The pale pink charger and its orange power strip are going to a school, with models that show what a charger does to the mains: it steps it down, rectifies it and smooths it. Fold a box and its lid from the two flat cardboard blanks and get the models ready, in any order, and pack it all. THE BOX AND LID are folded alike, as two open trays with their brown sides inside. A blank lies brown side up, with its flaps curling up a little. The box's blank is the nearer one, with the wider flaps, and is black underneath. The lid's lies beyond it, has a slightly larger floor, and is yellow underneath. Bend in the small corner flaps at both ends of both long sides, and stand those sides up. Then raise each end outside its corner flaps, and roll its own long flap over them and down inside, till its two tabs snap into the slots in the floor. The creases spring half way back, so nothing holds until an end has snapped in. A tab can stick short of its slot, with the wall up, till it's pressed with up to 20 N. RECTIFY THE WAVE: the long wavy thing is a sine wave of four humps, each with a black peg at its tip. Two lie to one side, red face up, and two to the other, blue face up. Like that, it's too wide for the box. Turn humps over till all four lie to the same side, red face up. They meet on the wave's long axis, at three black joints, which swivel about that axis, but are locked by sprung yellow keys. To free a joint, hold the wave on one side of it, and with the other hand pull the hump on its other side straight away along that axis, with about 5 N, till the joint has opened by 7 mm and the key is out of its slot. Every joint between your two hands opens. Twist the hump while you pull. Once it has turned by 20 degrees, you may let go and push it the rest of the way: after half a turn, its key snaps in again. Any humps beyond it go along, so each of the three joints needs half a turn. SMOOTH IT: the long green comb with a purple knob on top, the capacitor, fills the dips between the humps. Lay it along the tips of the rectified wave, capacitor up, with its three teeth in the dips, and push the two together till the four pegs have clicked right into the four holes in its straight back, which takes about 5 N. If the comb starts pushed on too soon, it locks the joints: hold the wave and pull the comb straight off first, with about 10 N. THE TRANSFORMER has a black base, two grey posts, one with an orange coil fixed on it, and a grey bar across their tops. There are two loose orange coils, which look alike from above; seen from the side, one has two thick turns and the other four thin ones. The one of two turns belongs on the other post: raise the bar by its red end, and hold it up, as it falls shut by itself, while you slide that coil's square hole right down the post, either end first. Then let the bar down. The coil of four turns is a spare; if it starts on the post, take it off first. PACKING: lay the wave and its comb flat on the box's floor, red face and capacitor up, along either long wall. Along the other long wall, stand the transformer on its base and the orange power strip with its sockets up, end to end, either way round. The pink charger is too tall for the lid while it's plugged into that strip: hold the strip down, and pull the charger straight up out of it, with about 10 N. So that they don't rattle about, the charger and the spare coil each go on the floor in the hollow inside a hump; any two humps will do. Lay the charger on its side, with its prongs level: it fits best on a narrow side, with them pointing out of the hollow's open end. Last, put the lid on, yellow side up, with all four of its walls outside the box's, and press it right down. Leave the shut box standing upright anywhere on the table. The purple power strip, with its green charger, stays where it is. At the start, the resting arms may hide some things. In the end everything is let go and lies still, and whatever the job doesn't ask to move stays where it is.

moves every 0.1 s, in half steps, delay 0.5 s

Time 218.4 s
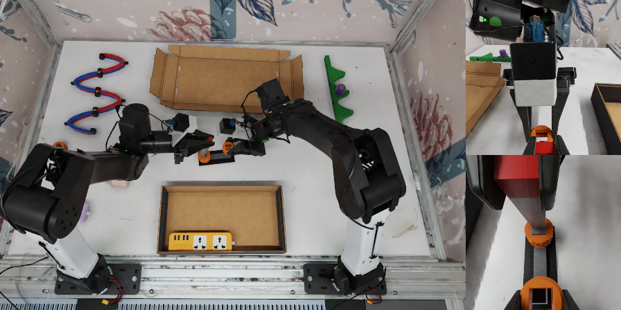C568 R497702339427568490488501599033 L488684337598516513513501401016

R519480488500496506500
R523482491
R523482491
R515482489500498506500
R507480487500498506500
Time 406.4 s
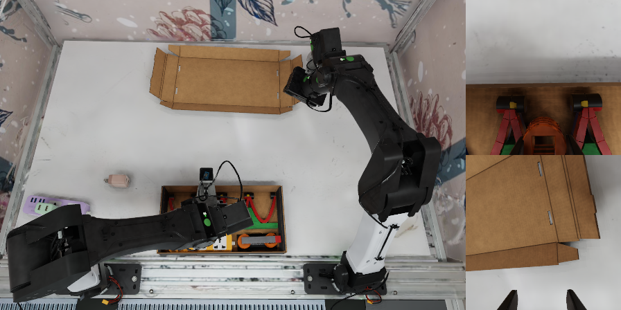C568 R540685373474589539590537476041 L484707300497587550600503500033

L507500504
L507500504
L507500504
L505500503
L505500503
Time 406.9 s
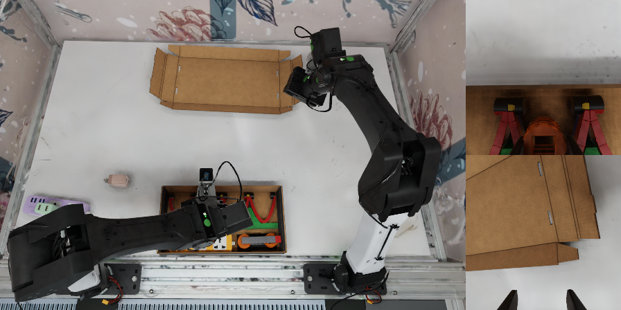C568 R540685373474589539590537476041 L484708301497586551600503501033

L505500503
L505500503
L503500503
L503500503
L503500503
L503500503
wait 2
L502500500499500498514
L502502499498500500511
L500502498498500500509
L503502497
L503500497
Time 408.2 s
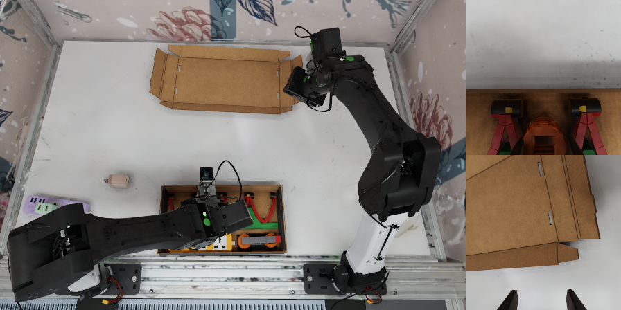C568 R540685373474589539590537476041 L485708301498586551600502501033

L503500497
L496464493498500501500
L488428491497500505500
L490398491
L499374496499498498500
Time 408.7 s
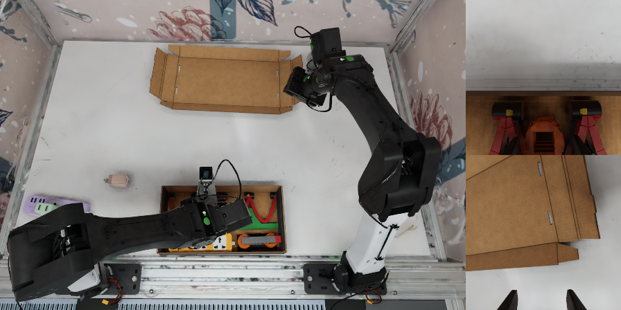C568 R540685373474589539590537476041 L484708302498586551600501502043

L488390497498490493500
L472414495494482492500
L445454496491468494500
L432476501489458493500
L427486504488452491500
L425492503488450491500
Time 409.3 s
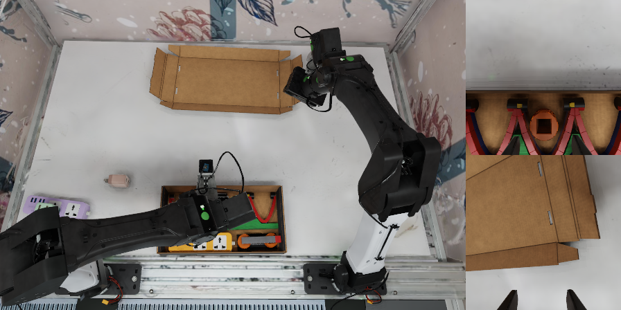C568 R540685373474589539590537476041 L485695302498586551600502502043

L426494500488450491500
L426494498488450491500
L428494498488450489500
L428494498488450489500
L429494496488450489504
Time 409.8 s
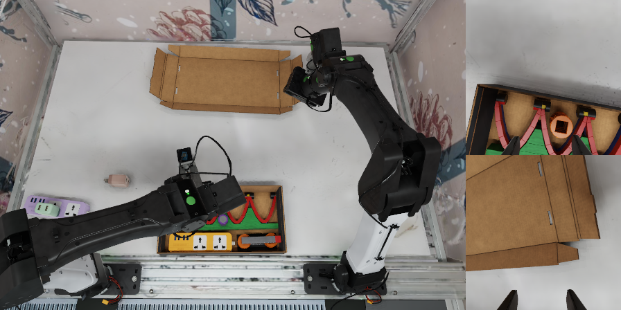C568 R540685373474589539590537476041 L475689305490588546597499523043

L431496497488450489500
L431496495488450489500
L433496495488452489500
L435494496488452489500
L437494496488452489500
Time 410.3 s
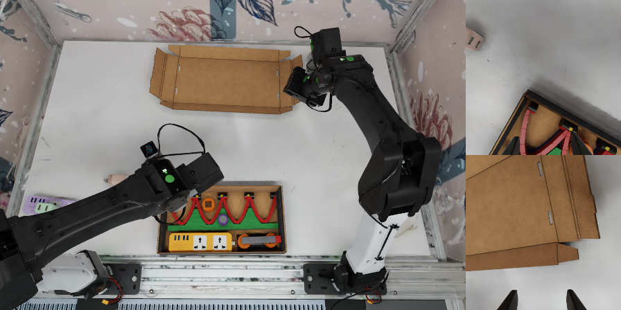C568 R540685373474589539590537476041 L462689308481591536584496554044

L439492497488452489500
L442492500488452489500
L444492500488452489500
L446492503488452489500
L447492505488452489505
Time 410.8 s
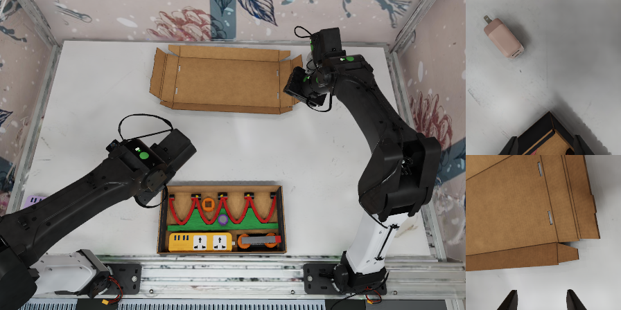C568 R540685373474589539590537476041 L448690311476594524562496579046

L449494505488452489505
L469492500492468492500
L475492502494474490500
L479494503496476491500
L475494508496474491500
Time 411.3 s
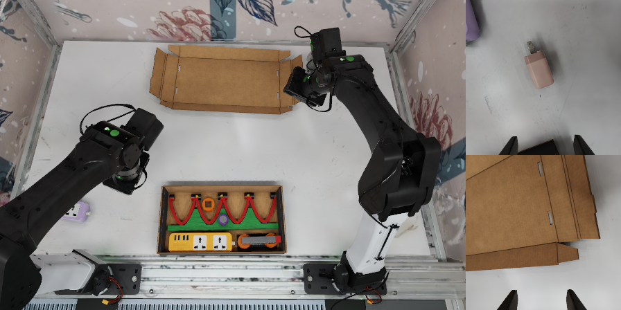C568 R540685373474589539590537476041 L434691314475596510532498595047

L486494505498482493500
L499500504499490496500
L504504501
L504510501
L502514499
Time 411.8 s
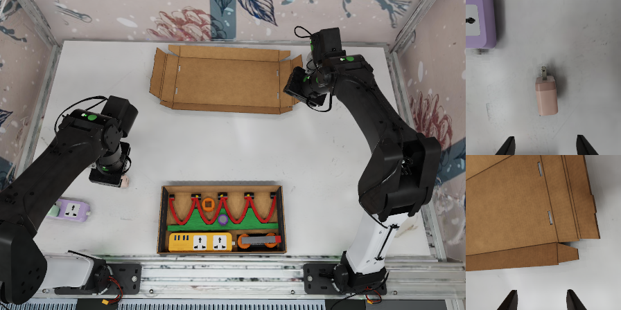C568 R540685373474589539590537476041 L425692316477597502510501599051

L501518494
L501518494
L501516496499496498500
L501510496
L503506497
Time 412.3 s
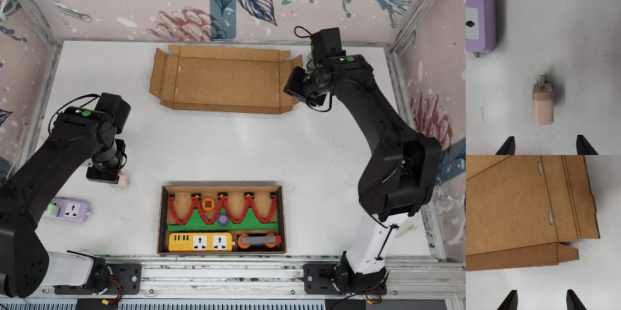C568 R540685373474589539590537476041 L423693317478598501505500600051

L503502495
L504500493
L502500492
L502500492
L502500492
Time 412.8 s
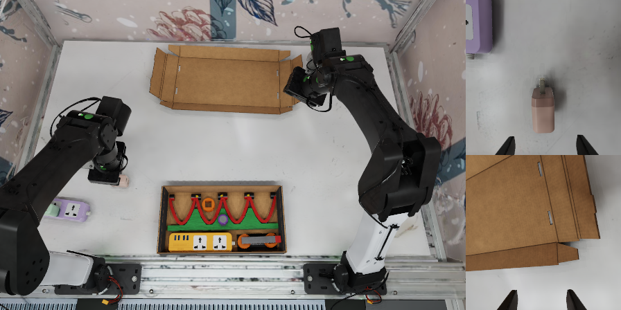C568 R540685373474589539590537476041 L423696318478598501504500600051

L504500493
L504500491
L504500493
L504500493
L504500493
L502500492
L503520495
L502536499
L502538500499500498500
L503534505
L502528507
L503526505
L503520503
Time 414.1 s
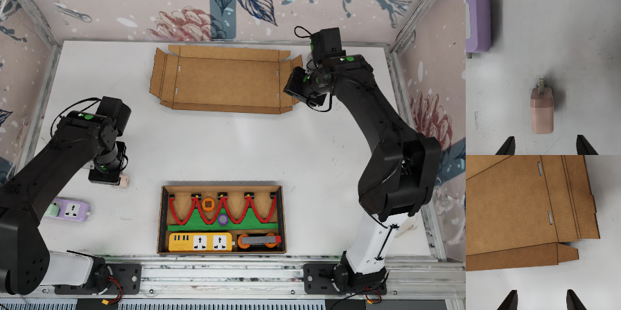C568 R540685373474589539590537476041 L423698317478598500504501600051

L503516503
L501516502
L502518500
L502520499
L502516499
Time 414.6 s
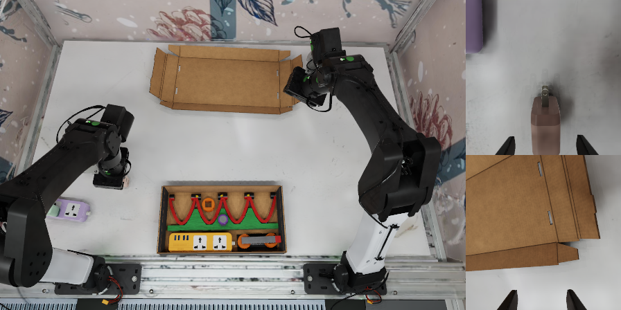C568 R540685373474589539590537476041 L423704317478598499503501600051

L502510500
L502504500
hold
hold
hold
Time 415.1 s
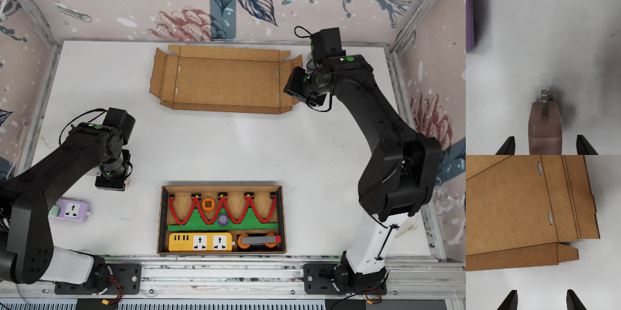C568 R540685373474589539590537476041 L423707317479598500503501600051

L500502498498500500460
L500502498498500500460
L500500498498500500468
L500500498498500500475
L500500498498500500475
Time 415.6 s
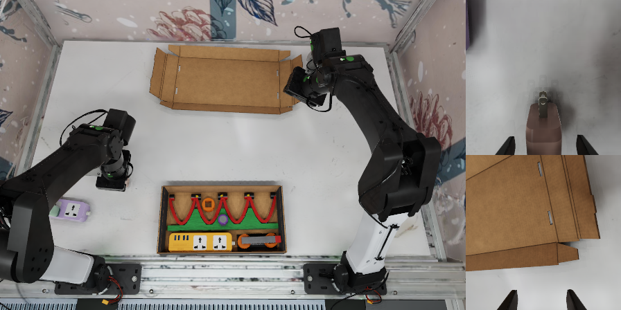C568 R540685373474589539590537476041 L423708317479598501503500600051

L500500498498500500475
L500468492496500501490
L498434483493502502490
L499408487
L500392494
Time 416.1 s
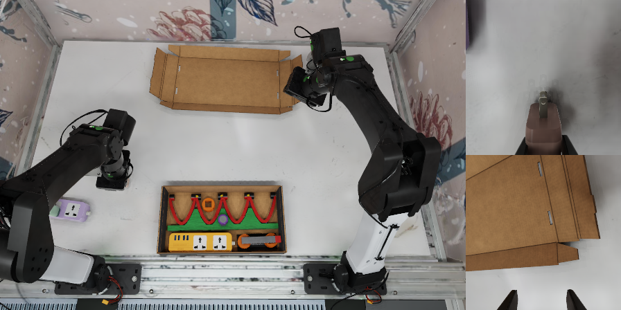C568 R540685373474589539590537476041 L423708317479598501503500600026

L504398493502508500490
L507410487500514500490
L519430482500524500490
L527444482502534500490
L541464477502544500490
L545478477504550501490
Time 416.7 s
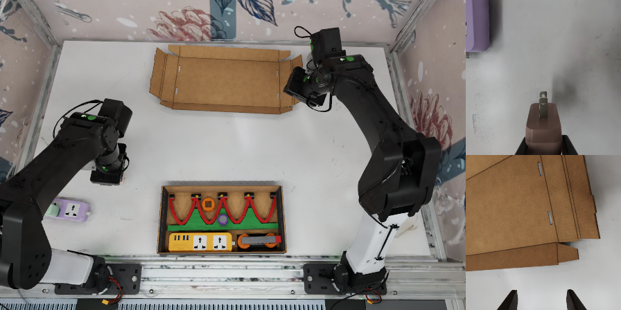C568 R540685373474589539590537476041 L423697318479598499503501600026

L547484477504552501490
L546488475504554501490
L546488481504554501490
L546488483506554500490
L548488483506554500490
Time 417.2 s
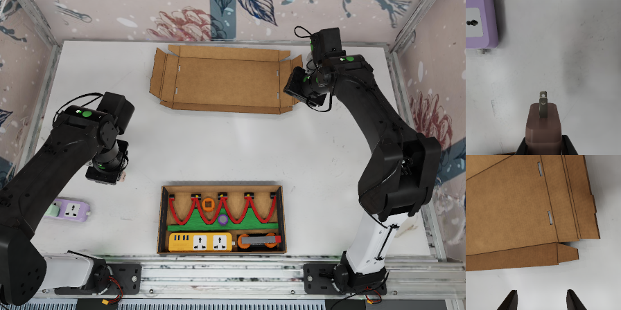C568 R540685373474589539590537476041 L427688315479598502519502598026

L550488484506554500490
L552486484507554498490
L552486484507554498490
L552488482507552496490
L554488483507554496490
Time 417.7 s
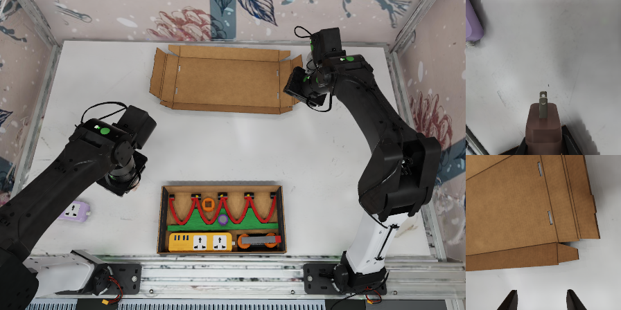C568 R540685373474589539590537476041 L437688310481598508550503587026

L554488481505554495490
L554488483505554495490
L556486483506554493490
L558484484508554494490
L562484485508554494490
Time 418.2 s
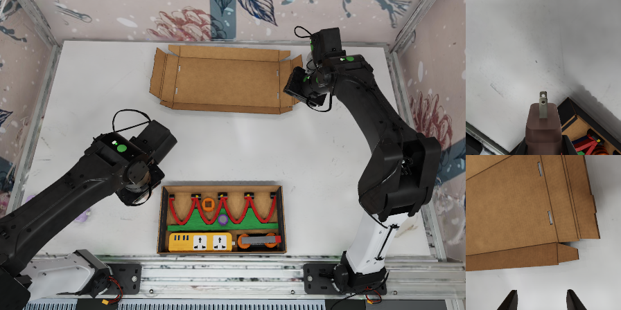C568 R540685373474589539590537476041 L446687306485598513575503566026

L565484488508554494490
L565484490506554491490
L566484492506552491490
L554484499506538491490
L546496499508528492490
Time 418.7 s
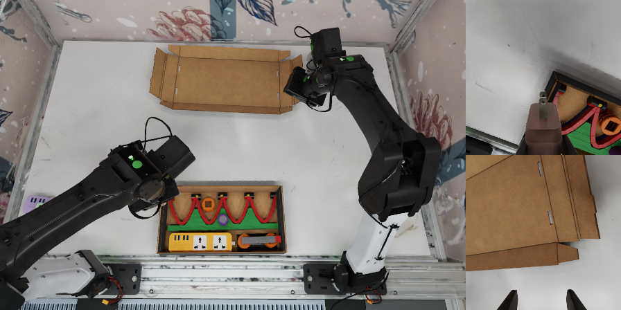C568 R540685373474589539590537476041 L456688301490598517593503538026

L535504501508522492490
L529508499506518493490
L519514499505512497490
L515514500505508497490
L512514501505506497490
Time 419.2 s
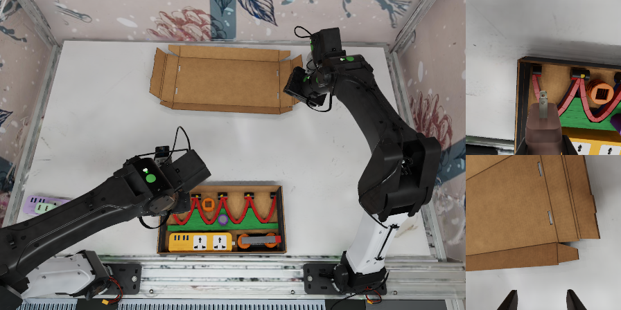C568 R540685373474589539590537476041 L464688298496598518599502510026

L510514502505506497490
L509512504505504497490
L507514504505504497490
L509508504505504497490
L511502505505504495490
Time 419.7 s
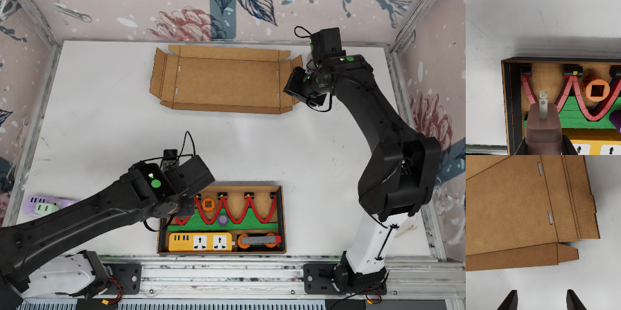C568 R540685373474589539590537476041 L466691297497598519600502504026

L513496507505504495490
L511496505505504495490
L509496504505504497490
L509496504505504497490
L509496504505504497490
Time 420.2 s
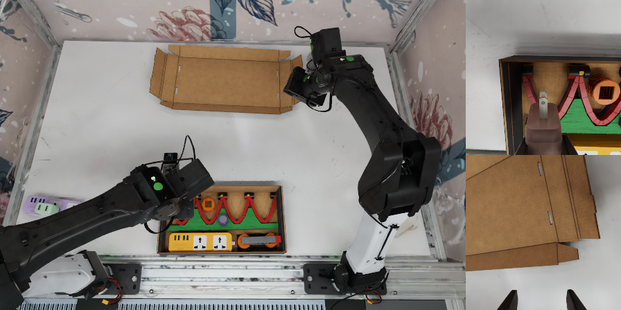C568 R540685373474589539590537476041 L466694296497598518600503503026

L509496504505504497490
L509496504505504497490
L509496504505502497490
L507496504505502497490
L506496501
L504496501
L504496501
L501496502
L501496502
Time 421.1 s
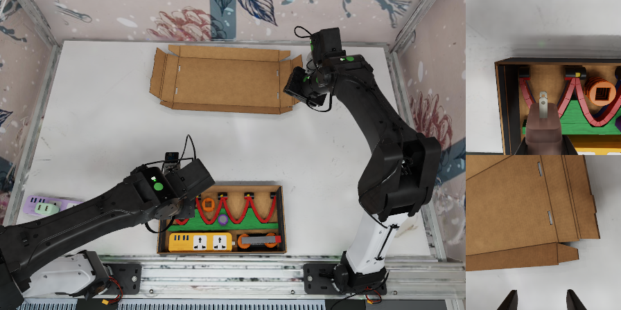C568 R540685373474589539590537476041 L466694297498598519600501503026

L501496502
L501496502
L501496502
L501496502
L501496502
L502496500
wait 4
L501514504
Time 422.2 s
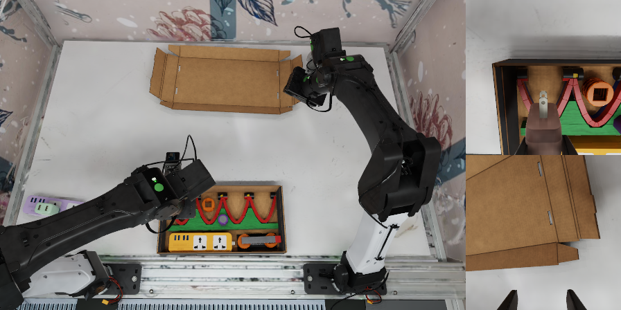C568 R540685373474589539590537476041 L467694297498598520600501502026

L504530507
L502542507
L504544509
L503538513500502502490
L504530517
L503522519
L500520523498500500490
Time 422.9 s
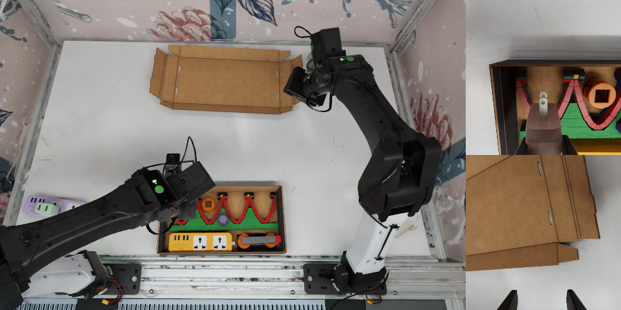C568 R540685373474589539590537476041 L467696297499598521600501502026

L498522516
L497524512
L499526504
L500526502
L500526502
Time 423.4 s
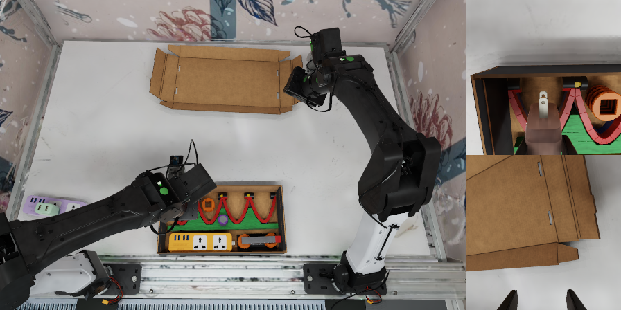C568 R540685373474589539590537476041 L468701298500598522600500500026

L500526500
L500524500498496501490
L500524500
L500520500
L500514502
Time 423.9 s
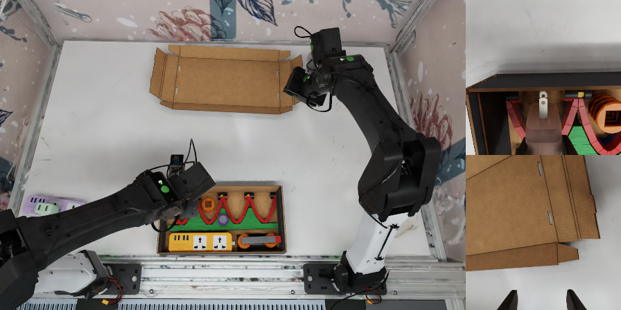C568 R540685373474589539590537476041 L467704300500598522600500500026

L498512501
L498510501
L496510501
L496512501
L496510501
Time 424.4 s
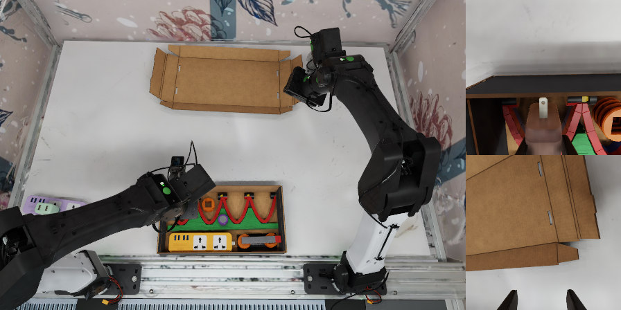C568 R540685373474589539590537476041 L467706300500598522600500500026

L496510499
L496510499
L496510501
L496510501
L496510501
L496510499
L495506503
L495502505498498501490
L495500505
L496498507498498500490
L497502505
L497506505
L495508503498498501490
L496512501
L496510501
L496510501
L496508501
L496508501
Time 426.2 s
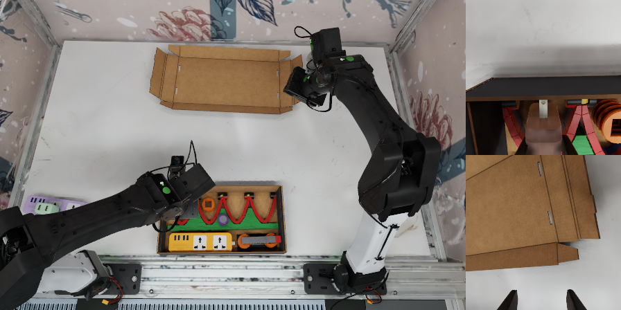C568 R540685373474589539590537476041 L467706300500597522600500500026

L496508501
L497508503
L497506503
L498506501
L496508501
L496506501
L496506501
L496506501
L496506501
L496506501496498501514
L498506501496498501511
L498506500498498501509
L500504498
L500504498
L500504498
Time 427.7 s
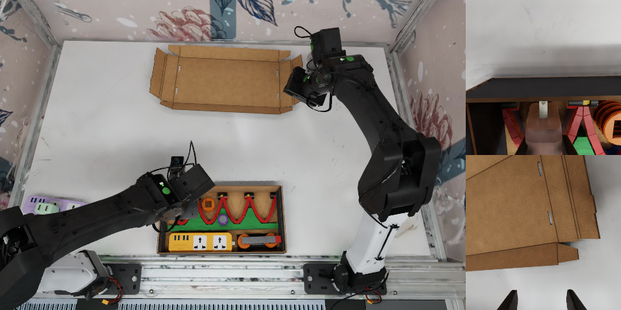C568 R540685373474589539590537476041 L467707300500597522600500500026

L495474495495500503500
L490444489495500505500
L494418492
L497402495
L497408495499500498500
L494420492
L494444492498500501500
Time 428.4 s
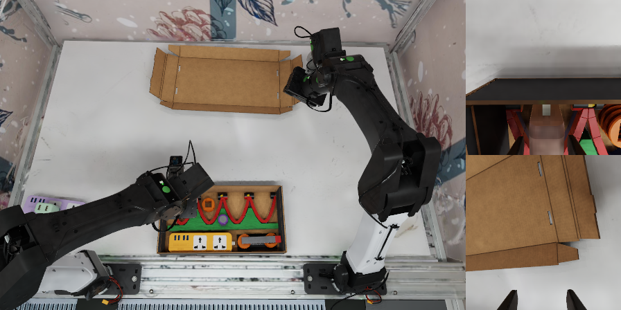C568 R540685373474589539590537476041 L466706300498598521600502501036

L497462495
L497478495
L499484496
L500486498
L502486499
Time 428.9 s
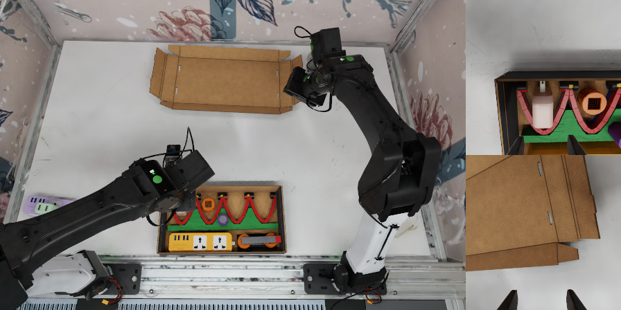C568 R540685373474589539590537476041 L467691301499598522600500501036

L504486499
L504486499
L504486499
L504486499
L504486499
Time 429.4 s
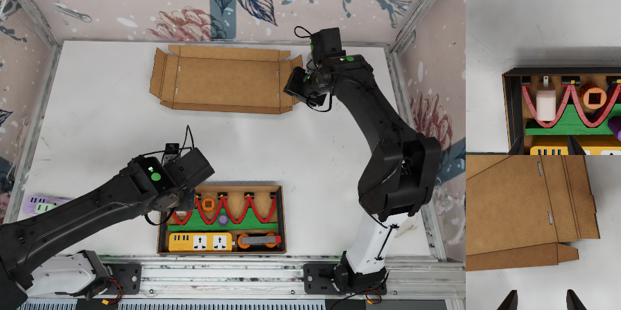C568 R540685373474589539590537476041 L466689301498598521600502501036

L504486501
L504490501
L502494499
L500496498
L500496498
L500496500
L502496499
L502496499
L502496499
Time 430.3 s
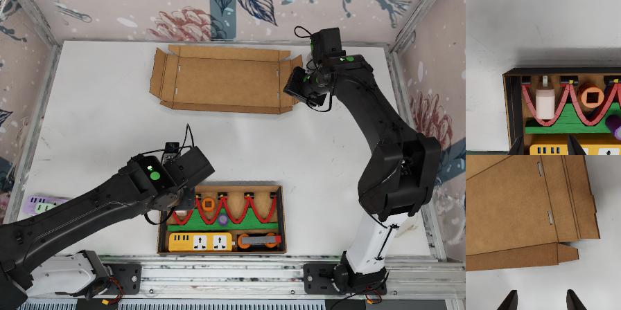C568 R540685373474589539590537476041 L467688301498598521600502501036

L502496500
L502496500
L502496500
L502496499
R501514502500500500517 L501498529502500492505
R503530505500500498517 L497500559503500488505
R504546507500500498509 L497502586506500483500
R506544508 L507502570506504485500
R506542508500500500512 L513508569506506485506
R506538508502500500512 L516510576504508483506
R507540504502500500507 L509510595505504481500
R507534504 L511508577506506483500
R505534503 L511508577506506483505
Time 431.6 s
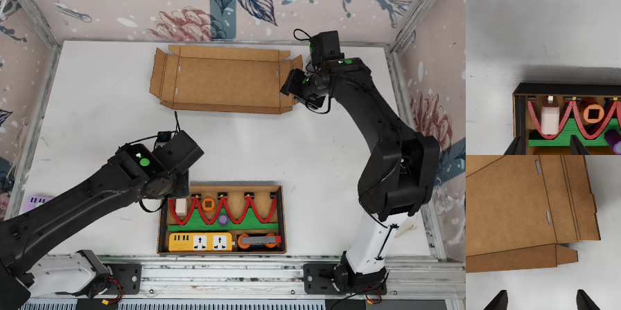C568 R540688373474589538590537476058 L464687309501597523600498505040

R505534503 L508508581506504483505
R504540501 L500510597506500483500
R504532501 L502510573505502487500
R503522505 L504508571508504485506
R505512505 L503508577506502485506
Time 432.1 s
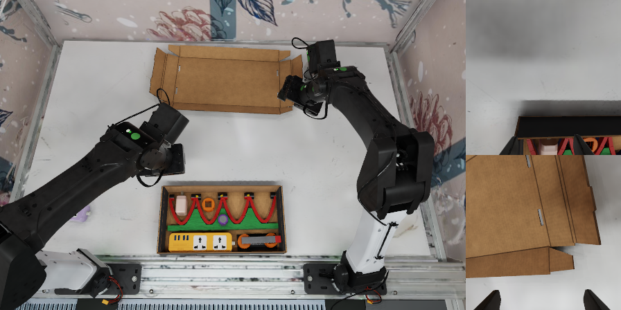C568 R540695373474589538590536476070 L462689322508597525599490506047

R505510505 L496508596508500484500
R503510503 L494512604508498484506
R506510501 L495512600509500482505
R506510500 L497512598507500481500
R504510501 L495510600507500481506
